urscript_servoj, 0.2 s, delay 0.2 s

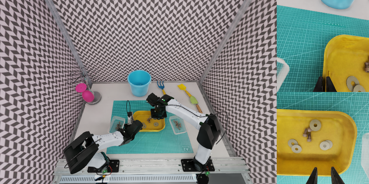R joints 43 106 93 -70 4 40, 283 -58 123, 12 2 -99, 5 -100 -2, 23. L joints -51 81 31 2 -36 -44, 279 117 63, 78 -5 -62, 5 -99 15, 7. Camera -87 66 882, 63 1 -78, -1 -100 -2
servoj([0.7447, 1.8567, 1.6222, -1.2192, 0.0732, 0.7013]) # right
rq_move(193) # right
servoj([-0.8887, 1.4154, 0.5360, 0.0390, -0.6292, -0.7650]) # left
rq_move(236) # left

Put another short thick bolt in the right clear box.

servoj([0.8278, 2.0310, 1.7051, -1.1604, 0.1153, 0.8556]) # right
rq_move(194) # right
rq_move(249) # left
